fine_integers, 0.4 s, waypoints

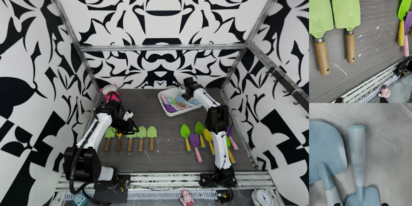R 588 -211 97, 55 -13 -82, 56 -68 48, 41. L 236 177 172, -1 -64 -77, 0 -77 64, 37. Camera -120 64 884, 63 -1 -78, -1 -100 0
58815,-21140,9657,25037,10295,6854,4126,23580,17681,17175,24528,-10,-190,3731

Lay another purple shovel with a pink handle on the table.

53488,-11207,15421,29435,8257,9343,4226,23580,17682,17174,24528,-10,-190,3758
